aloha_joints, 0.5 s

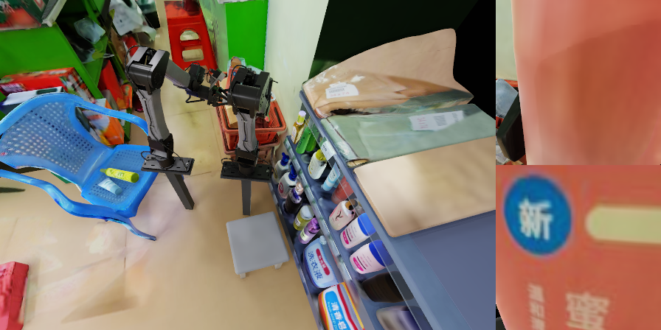R joints -11 86 24 45 -73 10, 313 -59 160, 45 89 -7, 78 -43 -46, 48. L joints -13 103 51 -4 77 33, 296 -61 122, -9 -98 -20, -93 1 38, 45. Camera -498 -226 786, 56 6 -83, 10 -99 0
[-0.219, 1.791, 0.891, -0.064, 1.340, 0.570, 0.49, -0.187, 1.493, 0.427, 0.777, -1.278, 0.181, 0.52]

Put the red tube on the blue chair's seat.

[-0.218, 1.794, 0.912, -0.120, 1.344, 0.605, 0.41, -0.185, 1.491, 0.434, 0.763, -1.278, 0.176, 0.69]
